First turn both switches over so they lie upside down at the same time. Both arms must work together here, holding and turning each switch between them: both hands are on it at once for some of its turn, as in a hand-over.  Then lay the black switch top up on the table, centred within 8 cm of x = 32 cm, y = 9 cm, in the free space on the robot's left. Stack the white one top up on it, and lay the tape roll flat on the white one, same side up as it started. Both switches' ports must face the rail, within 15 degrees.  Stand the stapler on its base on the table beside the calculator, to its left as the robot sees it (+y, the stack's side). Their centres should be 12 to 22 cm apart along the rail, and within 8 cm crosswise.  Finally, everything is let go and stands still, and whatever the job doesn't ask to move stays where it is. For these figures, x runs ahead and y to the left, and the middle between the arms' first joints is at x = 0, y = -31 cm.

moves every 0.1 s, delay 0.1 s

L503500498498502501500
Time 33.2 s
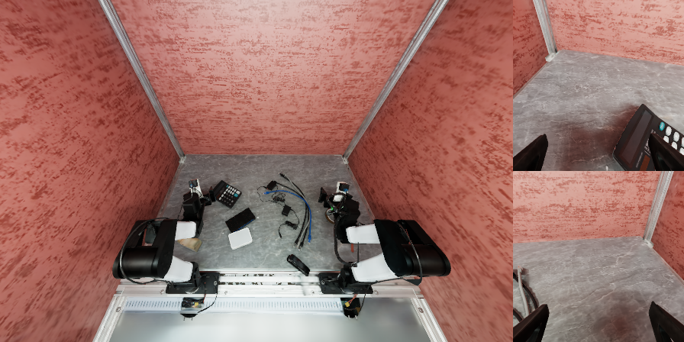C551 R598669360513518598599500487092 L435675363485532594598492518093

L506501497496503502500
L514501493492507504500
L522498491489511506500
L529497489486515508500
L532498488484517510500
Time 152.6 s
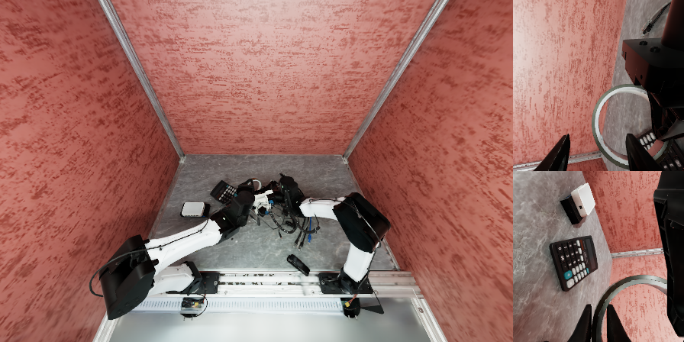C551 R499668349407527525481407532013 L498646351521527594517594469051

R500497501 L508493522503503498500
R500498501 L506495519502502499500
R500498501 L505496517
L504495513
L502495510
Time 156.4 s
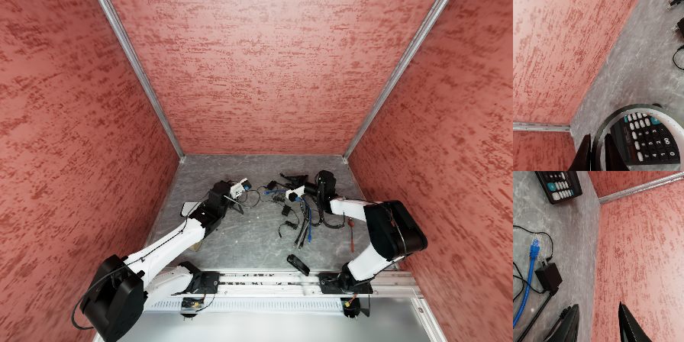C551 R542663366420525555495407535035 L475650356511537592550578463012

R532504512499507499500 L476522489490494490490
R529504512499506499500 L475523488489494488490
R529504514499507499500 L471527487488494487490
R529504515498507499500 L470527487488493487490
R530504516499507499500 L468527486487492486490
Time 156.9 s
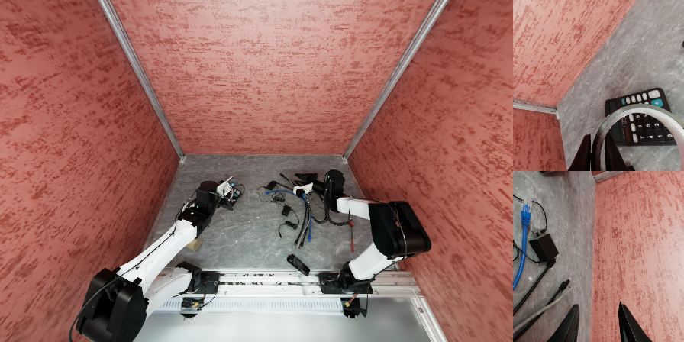C551 R554663371427525563499407536035 L462654355506545589564566462012

R527505516498506499500 L470528486486493484490
R522509513497505499500 L473526486487494485490
R517510510497504499500 L471527486487493484490
R513511507496503499500 L473526486486494483490
R511511506496502499500 L476524487488495485490
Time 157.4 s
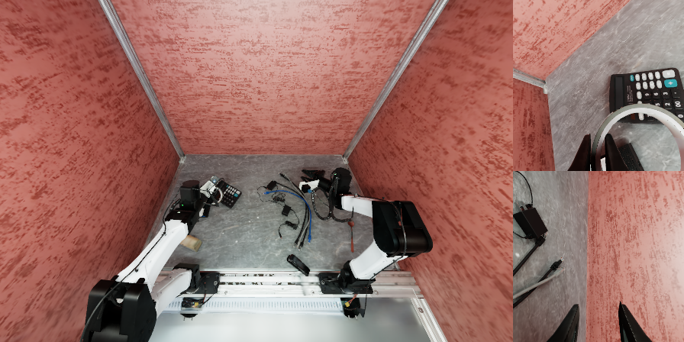C551 R564661376432523570502406534035 L445661353501555583580549466012

R509511506496502499500 L475524488487495484490
R508511505496501499500 L476522490487495483490
R506511504496501499500 L478518492489495484490
R506511504497501499500 L477517492489494483490
R505511503497501499500 L477518491489494482490
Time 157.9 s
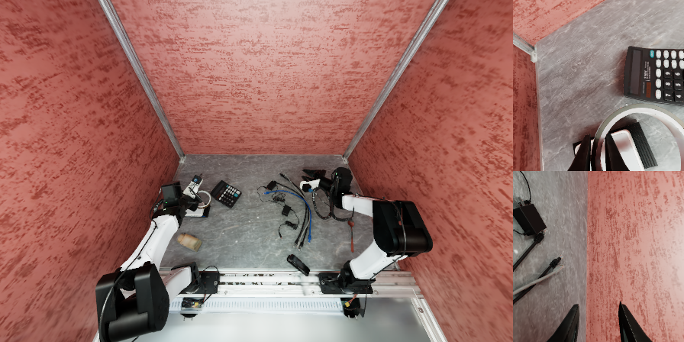C551 R565661377433524571503406534035 L430667351501566575591530472012

R505511503497501499500 L479517492489495483490
R505511503497501499500 L479519491489495483490
R505511503497501499500 L483519491490496484490
R505511503497501499500 L484519491490496485490
R505509503 L493520491492498488490
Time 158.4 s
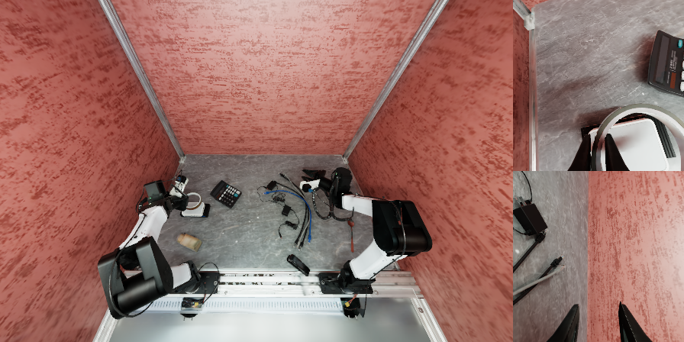C551 R565662377433524570503406535035 L416673350504574568598512482012

R504505502 L501520493494500490490
R502501502 L505520493496501492490
L505519493497501493490
L505517494497501494490
L507514494498501495490
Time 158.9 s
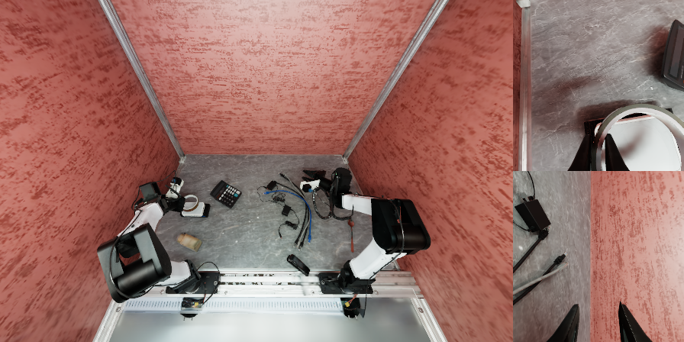C551 R566663378434526570502407536035 L412678350507576564599504485012

L509516494498502495490
L509517493498502496490
L509520492498502496490
L509521491497502496490
L509517492497502496490
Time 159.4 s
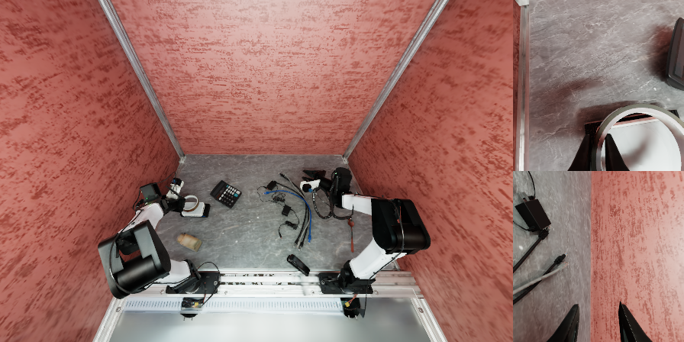C551 R566663378434526570502407537035 L412680350507576564599503485012

L509514492498502496490
L509512492498502496490
L509512491498502496490
L510512491497502496490
L510512491497502496490
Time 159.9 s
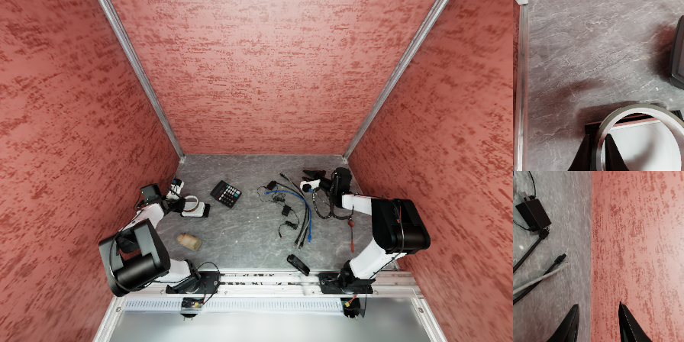C551 R566664378434526570502407537035 L412681350507576565599503485012

L510512491497502496490
L510512491497502496490
L510512491497502496490
L510512491497502496490
L510512491497502496490
L509511492497502496490
L506507495498501497490
L504504497
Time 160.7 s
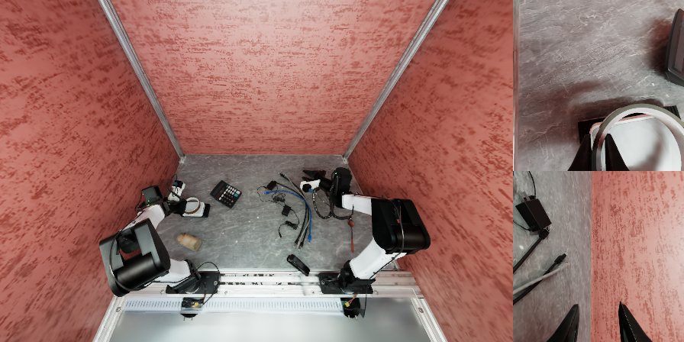C551 R566664378434526570502407537035 L413683349510577563599501484012

L503503497
L503503497
L502502497
L502501498
L501501498
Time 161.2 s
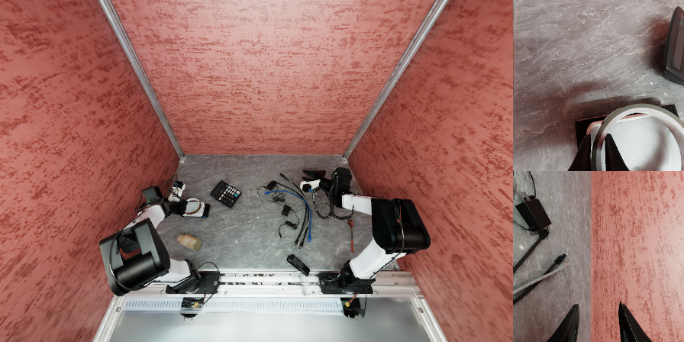C551 R566664378434526570502407537035 L414684348511577563599500484012

L501501498
L501501498
L501501498
L501501498
L501501498
hold
L499500501
L498499504500500501490
L498502503
L498504502
L498503502500500500490
L498503502
